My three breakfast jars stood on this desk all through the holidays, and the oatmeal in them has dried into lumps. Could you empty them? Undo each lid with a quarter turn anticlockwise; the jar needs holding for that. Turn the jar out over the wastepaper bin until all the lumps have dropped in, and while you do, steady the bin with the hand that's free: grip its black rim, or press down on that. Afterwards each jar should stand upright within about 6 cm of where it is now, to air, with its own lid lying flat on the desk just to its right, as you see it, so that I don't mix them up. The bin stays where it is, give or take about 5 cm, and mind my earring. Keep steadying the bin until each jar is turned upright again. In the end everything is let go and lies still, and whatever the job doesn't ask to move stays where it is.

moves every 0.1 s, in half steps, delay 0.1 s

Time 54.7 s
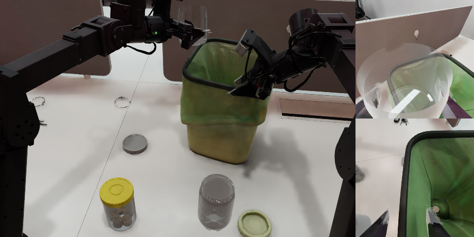C540 R531608412430564530539499592048 L506591443577528557562489422071

R533428472497496506519 L414554501504496498490
R509450455497498508528 L419562499506496499490
R474478440499502512519 L423566496508496501490
R439500434505504513511 L429574493508496501490
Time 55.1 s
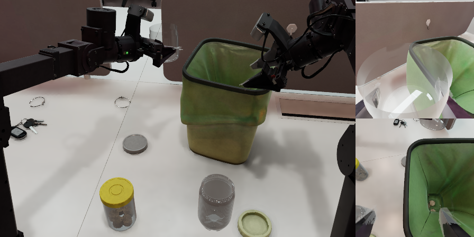C540 R536599407430565531540499592082 L489603442575527560565489425071

R427506437511508513500 L431576493508496501490
R415522439514512515500 L433580491508496503490
R409532439514516515500 L433580491508496503490
R403540442514516517500 L435582491508498503490
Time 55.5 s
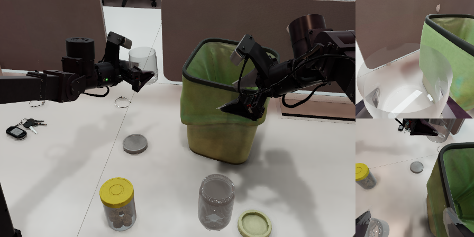C540 R523605394429560538545496589088 L475619440573527563567491427071

R404544444512516517500 L434582489508498501490
R401550442512518517500 L436586489506498501490
R401550442512518517500 L439592490506496503490
R404552444512518519500 L441592490506496503490
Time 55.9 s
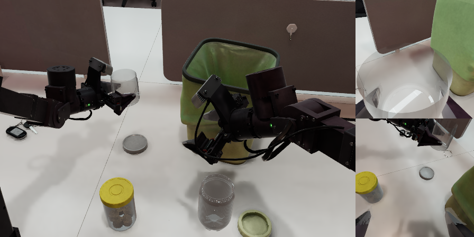C540 R507615382430554547552493585088 L464633438571526566569494428071

R408554445512518519500 L442588488506498503490
R412556445512518521500 L446586488506498503490
R414556447512518523500 L448586487504498504490
R424560452510518523500 L457580491
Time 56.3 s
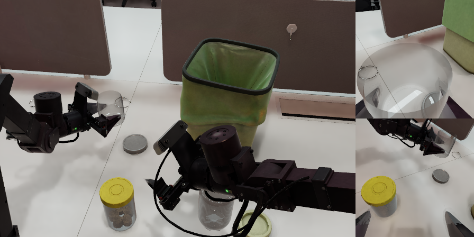C540 R487632369432545559562491578088 L451651436568525569571497430071

R433560455511516525500 L463576490504498502490
R452562461509514527500 L481564492
R466564463509512531500 L493556495
R483556474507508531500 L502540496502502500518
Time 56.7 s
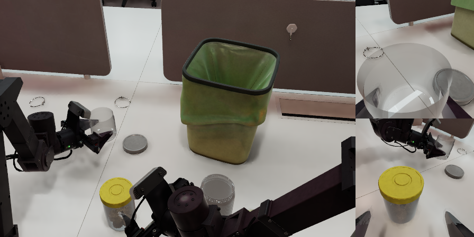C540 R477646361435536566569491572088 L445663435567525570573499431071

R494546479507506529500 L502532496500502500518
R497514488505502524500 L502518498500502500515
R495492492502500516500 L502516496
R494484497501498510500 L501514494
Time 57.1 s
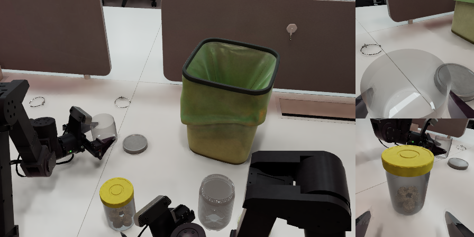C540 R477658357435525572573498568088 L445668435567523570572500431087

R495494494 L499514494
R495496492 L499516494
R495496492 L499516494
R495498494 L499510494
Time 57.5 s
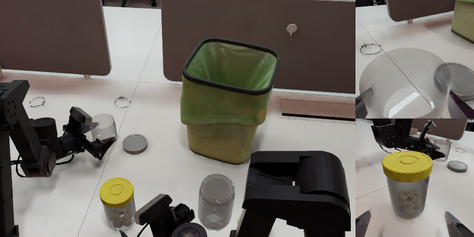C540 R476657357434523572574499568088 L445668435568523570572500430087

R498498496 L500506496
L500504498
hold
hold
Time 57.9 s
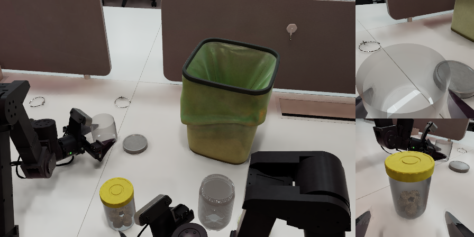C540 R476656356433523571573499569088 L445669434568524570572499430087

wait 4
R489504511 L489496489
R480508522 L480492478
R468514536 L462478460
R462518542 L452468449
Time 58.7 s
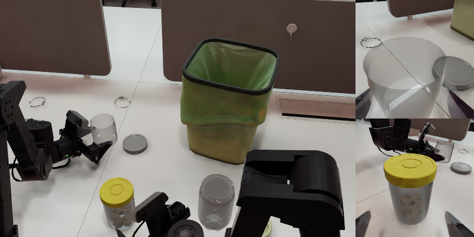C540 R473657359433522571573501569088 L442669431567525570572498431087

R460518542 L463454440503506506500
R464520540 L483444435501512512500
R471518531 L505436431500520518500
R478516524 L514438428496524523500
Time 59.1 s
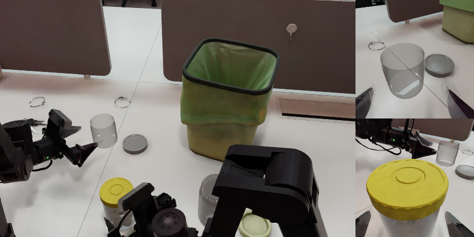C540 R466659366433522571573501569088 L436659420569527568569503428087

R486512516 L526438425495526525500
R491508511 L532438422493528527500
R497508506500500496461 L538434422493530527500
R501506506500500496461 L542434421493530527500
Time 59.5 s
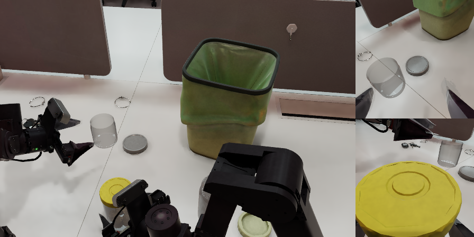C540 R463660369433522571573501569088 L439647409573536558558512420087

R502506504500500498474 L542436423491528529500
R502508504500500498480 L540436423493528531500
R502506502500502498480 L538436426493528531500
R502506504500502496480 L538436426493526529500
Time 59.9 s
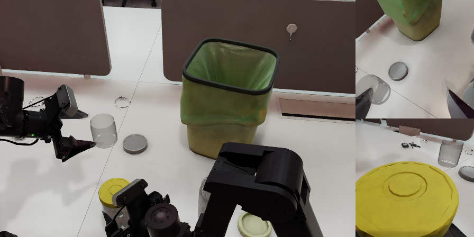C540 R463660369432522570572501569070 L448630394575552541536520409087

R502506502 L535440432493524527500
R502506502 L531444434493524527500
R504506502 L526452445495520525500
R504506502 L521460452494516521500
